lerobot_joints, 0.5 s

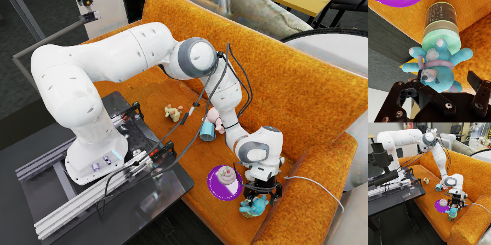R joints -3 87 -40 -90 17 154 94, 370 -511 153, -39 -48 -78, 80 -60 -3, 88. Camera 1 -451 1056, 35 43 -83, 78 -63 0
{"j1.pos": -3.3, "j2.pos": 87.4, "j3.pos": -40.2, "j4.pos": -89.5, "j5.pos": 17.5, "j6.pos": 154.2, "j7.pos": 94.2, "grip.pos": 100}

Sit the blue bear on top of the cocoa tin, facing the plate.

{"j1.pos": 0.4, "j2.pos": 82.3, "j3.pos": -41.0, "j4.pos": -94.3, "j5.pos": 16.9, "j6.pos": 152.7, "j7.pos": 93.6, "grip.pos": 100}
